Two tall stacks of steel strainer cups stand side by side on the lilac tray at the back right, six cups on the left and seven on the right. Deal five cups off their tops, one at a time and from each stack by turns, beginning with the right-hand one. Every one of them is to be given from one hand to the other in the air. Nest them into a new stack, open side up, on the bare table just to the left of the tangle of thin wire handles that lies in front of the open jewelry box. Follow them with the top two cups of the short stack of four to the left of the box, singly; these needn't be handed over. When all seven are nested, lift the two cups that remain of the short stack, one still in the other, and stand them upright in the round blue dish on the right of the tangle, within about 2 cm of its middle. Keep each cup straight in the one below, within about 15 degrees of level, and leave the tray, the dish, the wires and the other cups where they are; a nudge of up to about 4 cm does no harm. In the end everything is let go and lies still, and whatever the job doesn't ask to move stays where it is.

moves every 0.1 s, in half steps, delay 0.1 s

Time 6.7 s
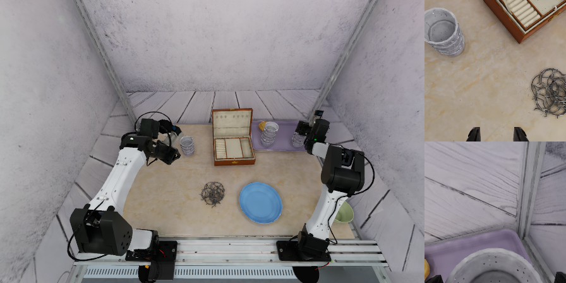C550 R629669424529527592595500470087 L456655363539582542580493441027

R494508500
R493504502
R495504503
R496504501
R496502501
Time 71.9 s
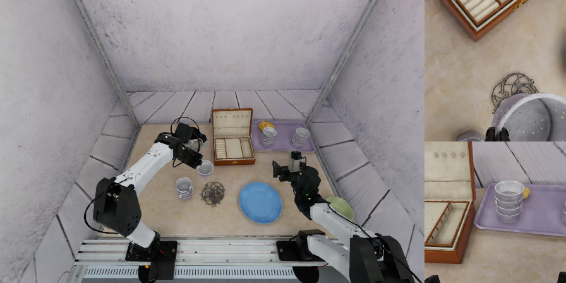C550 R583673364498530595600499503092 L475668359542587525578479442005

R618480530506542500500 L364496436499464504497
R575462528513526499500 L392518442497476503497
R543452525515516498500 L417538449497488503497
R516458515515506498500 L455538466
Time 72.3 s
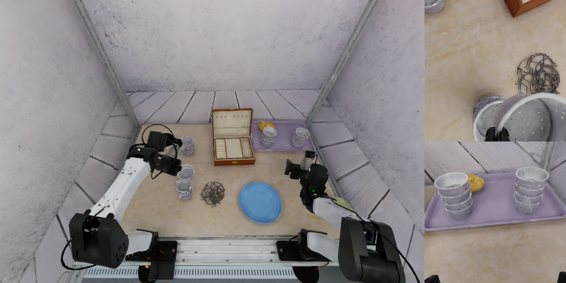C550 R598675366515533593599499485092 L455669351536587533588480457005

R507464512513504498500 L483528480
R507468512511502499500 L500508492504506499497
R505470512511502499500 L504502495504504499497
R505470512511502499500 L503500497
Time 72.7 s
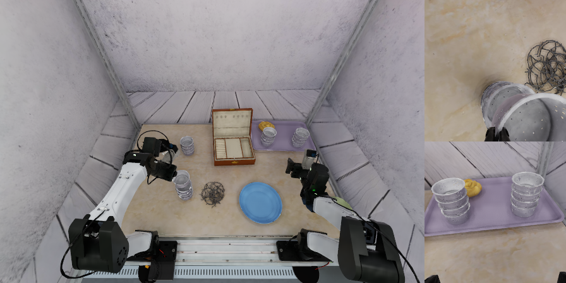C550 R598674367515532594599499484092 L453673349535589530588479458005

R503472511509502498500 L502496499
R504480507506502500500
R503490503
hold
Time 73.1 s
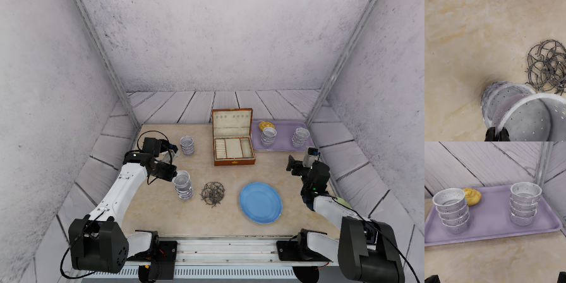C550 R599671368516527595599499483092 L453672349535588531588480457005

hold
hold
hold
hold
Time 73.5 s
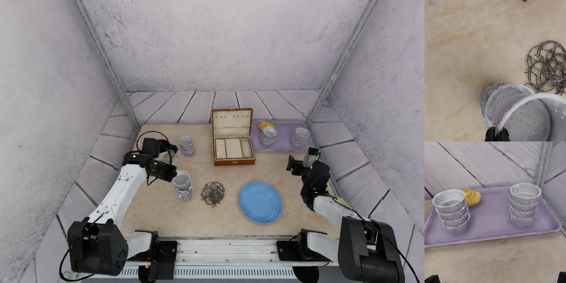C550 R599671368516527595599499483092 L453672349536588532588480456005

L501518502501500498497
L503534505502500494497
L503546505
L502546507
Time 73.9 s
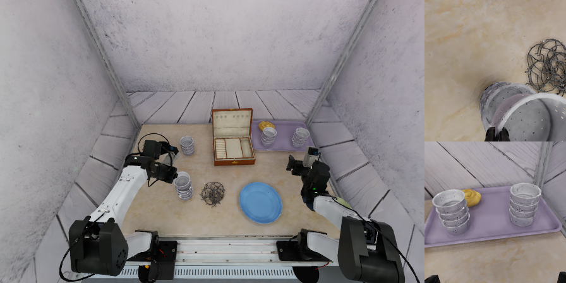C550 R599671368516527595599499483092 L454677348537588531587478456005

L501534513505500497497
L501528513506498500497
L499522510
L496522505
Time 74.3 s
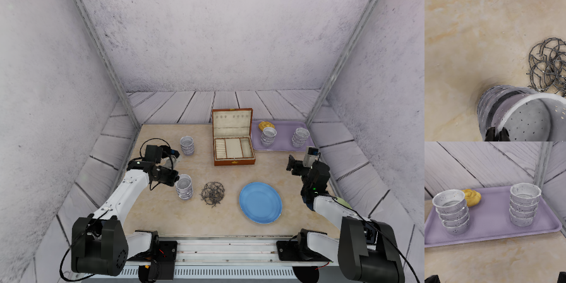C550 R599671368516527595599499483092 L454682348539586532586477455005

L494510507
L493504509
L494504507
L493504504
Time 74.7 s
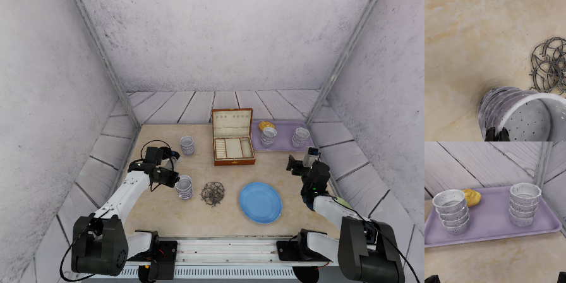C550 R599671368516528595599499483092 L454683349539586533586478455005

L493506502
L493506502
L496504501
L498504501
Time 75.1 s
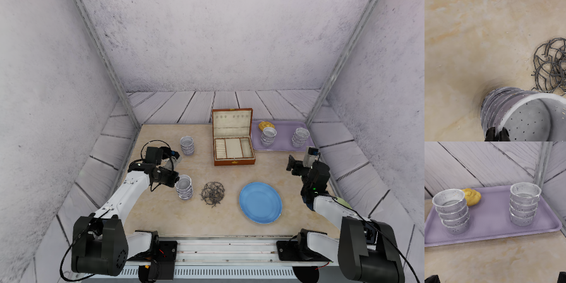C550 R599671368516528595599499483092 L454683349538586534587479455005

hold
hold
hold
L500502500498500499523
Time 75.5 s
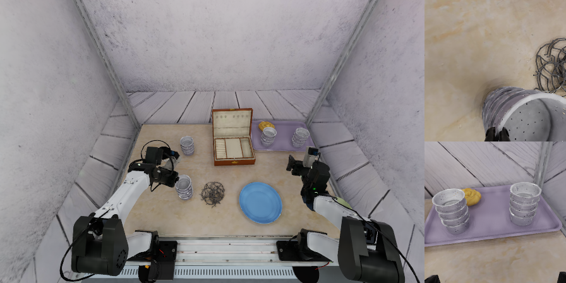C550 R599671368516528595599499483092 L453683349537586534588479456005

L500500500499502498523
L500500500501502498517
hold
L504498499
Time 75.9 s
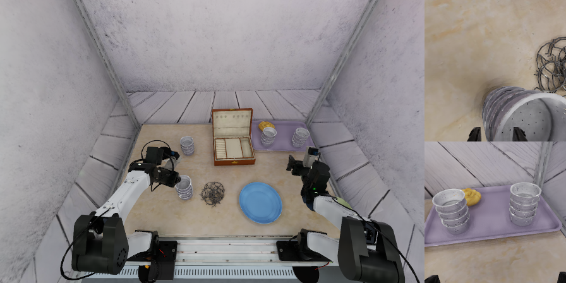C550 R599671368516528595599499483092 L454684349537587533588479457026

L502498499
L502472499
L502448499
L502434523501498498500
L498432549502494499500
L492460593500488500500
L485490625496482501500
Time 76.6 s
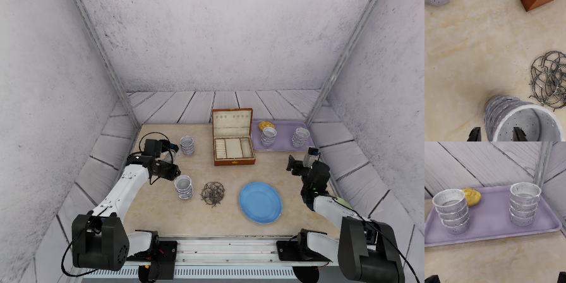C550 R599671368516528595599499483092 L454674357538585536588480456026

L478506650496476501500
L476502666502472501500
L473494673508470502500
L472488677510470503500
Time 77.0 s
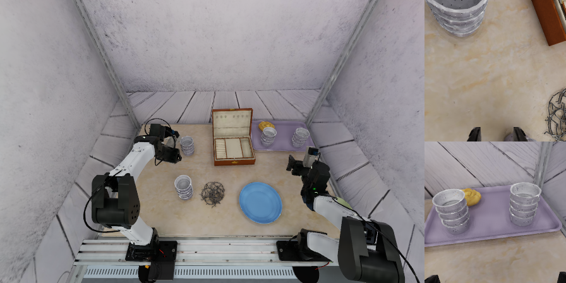C550 R599671368516528595599499483092 L452677381535587536591477466026

L473490659507470504500
L473494640505472504500
L475498587503478503500
L477500543499484504500
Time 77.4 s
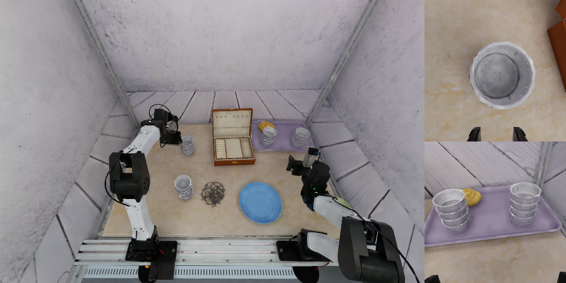C550 R599671368516528595599499483092 L451677405530585543595479475026

L480500511497488503500
L483496508497492503500
L486498506497494503500
L486500506497494503500
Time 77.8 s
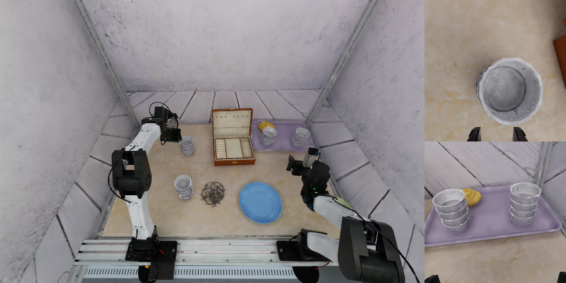C550 R599671368516528595599499483092 L450677406529585544595479477026

L486502504497494503500
L487504502497494503500
L491504502
hold
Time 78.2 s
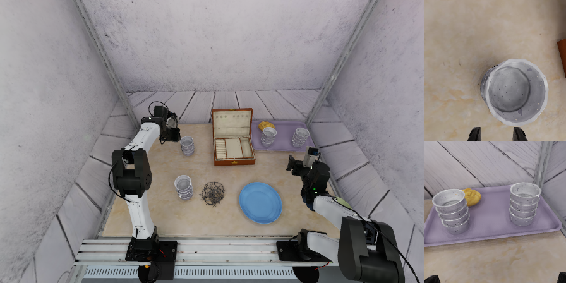C550 R599671368516528595599499483092 L448677406527586543596480480026

hold
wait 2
L503516511
L504532524502498499500
L508544531
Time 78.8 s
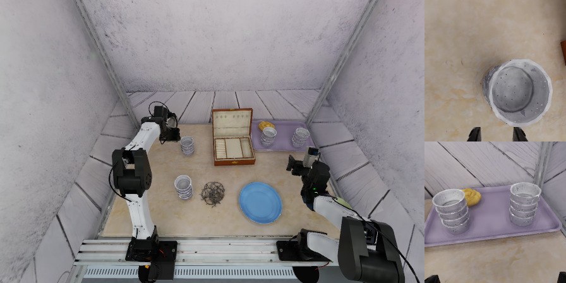C550 R599671368516528595599499483092 L448679407526587542596480481026

L511548534
L515544534
L519540535
L517528528
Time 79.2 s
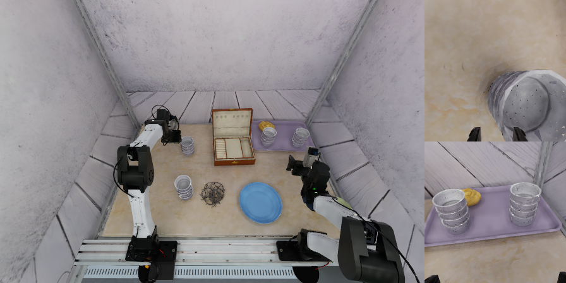C550 R599671368516528595599499483092 L448687411526587542596480483026

L517516521
L515502515506502500500
L513494512506502500500
L512496510
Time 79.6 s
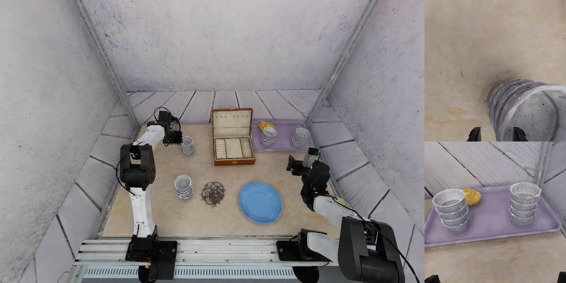C550 R599671368516528595599499483092 L449690413526587542596480483026

L512496510
L512496508
L511498505
L507498504
